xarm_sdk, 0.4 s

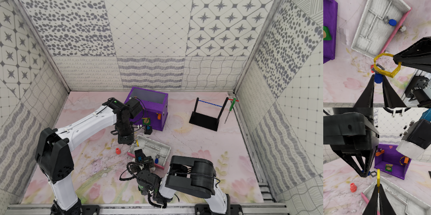R 241 42 129, 96 27 -4, 27 -96 3, 4. L 278 90 142, -2 -5 -100, -99 -12 3, 17. Camera -117 -56 884, 63 -1 -78, -1 -100 1
right.set_servo_cartesian([240.7, 42.1, 129.5, 141.9, -87.3, 53.7])
right.set_gripper_position(36)
left.set_servo_cartesian([278.0, 89.9, 142.4, 178.2, -2.8, -83.2])
left.set_gripper_position(156)

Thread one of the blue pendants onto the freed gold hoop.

right.set_servo_cartesian([241.4, 39.9, 131.2, 143.2, -87.6, 51.6])
right.set_gripper_position(0)
left.set_servo_cartesian([277.5, 92.2, 141.3, 179.1, -2.0, -83.2])
left.set_gripper_position(122)
